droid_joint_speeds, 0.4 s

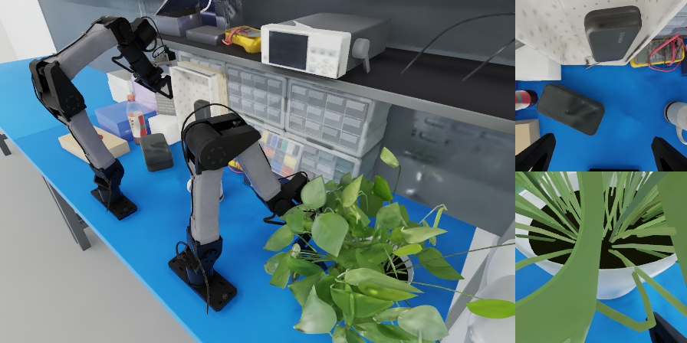R joints -17 97 33 12 56 51, 256 -452 52, 7 -88 -46, -100 -5 -4, 92. L joints 11 77 99 -84 7 12, 281 267 310, 46 -2 -89, -4 -100 1, 92. Camera -250 -639 663, 62 54 -57, 66 -75 0

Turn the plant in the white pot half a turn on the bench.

[0.02, 0.29, 0.69, -1.11, -0.06, 0.84, 0.00, 0.00, 0.00, 0.00, 0.00, 0.00, 0.00, 0.00]
